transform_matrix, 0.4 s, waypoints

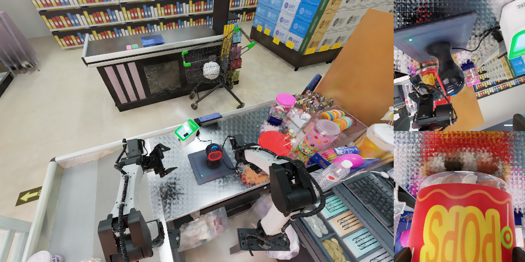R 343 -267 89, 30 -67 -68, 89 46 -6, 94. L 300 178 174, 49 -66 -57, 87 39 30, 94. Camera -90 42 842, 64 2 -76, 1 -100 -2
right matrix: -0.353 0.886 0.301 0.343 0.582 0.460 -0.670 -0.267 -0.732 -0.061 -0.678 0.089; gripper: 0.094
left matrix: -0.026 0.873 0.488 0.300 0.643 0.388 -0.661 0.178 -0.766 0.296 -0.571 0.174; gripper: 0.094

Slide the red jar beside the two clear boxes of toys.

right matrix: -0.237 0.921 0.308 0.418 0.621 0.387 -0.681 -0.299 -0.747 0.030 -0.664 0.090
left matrix: -0.026 0.873 0.488 0.300 0.642 0.388 -0.661 0.178 -0.766 0.296 -0.571 0.174
